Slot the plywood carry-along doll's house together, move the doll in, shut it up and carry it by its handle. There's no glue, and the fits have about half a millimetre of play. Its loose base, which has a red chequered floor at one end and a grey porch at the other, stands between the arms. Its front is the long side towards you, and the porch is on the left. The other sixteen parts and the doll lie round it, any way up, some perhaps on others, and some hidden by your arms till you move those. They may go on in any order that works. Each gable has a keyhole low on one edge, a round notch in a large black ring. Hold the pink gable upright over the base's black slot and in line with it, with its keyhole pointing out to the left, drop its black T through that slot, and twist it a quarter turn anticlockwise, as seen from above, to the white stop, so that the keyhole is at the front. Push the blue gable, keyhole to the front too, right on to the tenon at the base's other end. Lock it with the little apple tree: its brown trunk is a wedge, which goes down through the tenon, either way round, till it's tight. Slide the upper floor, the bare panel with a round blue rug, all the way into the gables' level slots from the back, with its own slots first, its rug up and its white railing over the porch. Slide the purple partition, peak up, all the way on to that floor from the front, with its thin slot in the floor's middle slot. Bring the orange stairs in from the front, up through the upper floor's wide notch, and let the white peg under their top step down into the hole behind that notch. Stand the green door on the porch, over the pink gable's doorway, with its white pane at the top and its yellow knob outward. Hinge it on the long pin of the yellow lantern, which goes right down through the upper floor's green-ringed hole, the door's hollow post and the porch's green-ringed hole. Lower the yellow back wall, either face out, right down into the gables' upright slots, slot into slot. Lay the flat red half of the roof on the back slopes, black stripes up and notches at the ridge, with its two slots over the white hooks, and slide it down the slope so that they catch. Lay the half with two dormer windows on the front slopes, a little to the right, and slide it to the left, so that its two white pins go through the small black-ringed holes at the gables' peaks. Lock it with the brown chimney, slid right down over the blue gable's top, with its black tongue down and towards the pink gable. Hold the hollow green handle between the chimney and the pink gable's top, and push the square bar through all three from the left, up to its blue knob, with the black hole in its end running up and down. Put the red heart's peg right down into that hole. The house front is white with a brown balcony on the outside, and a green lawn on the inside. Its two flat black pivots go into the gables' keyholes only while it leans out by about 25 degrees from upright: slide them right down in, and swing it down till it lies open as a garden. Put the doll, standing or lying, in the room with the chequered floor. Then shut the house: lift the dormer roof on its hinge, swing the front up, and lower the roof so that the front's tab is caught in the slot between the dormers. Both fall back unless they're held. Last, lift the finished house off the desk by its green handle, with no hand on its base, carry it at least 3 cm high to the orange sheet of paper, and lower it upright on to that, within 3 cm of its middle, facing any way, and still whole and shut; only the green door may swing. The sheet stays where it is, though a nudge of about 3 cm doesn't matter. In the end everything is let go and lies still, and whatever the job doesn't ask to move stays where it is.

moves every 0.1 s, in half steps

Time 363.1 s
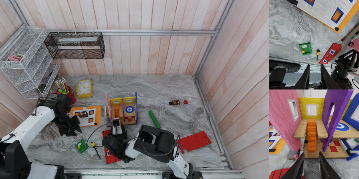C550 R476703357490527596599501510035 L425691335526596496582480554028

L472528444463486511500
L478524449468488508500
L480526449468490508500
L483522454470490506500
L486516456475492505500
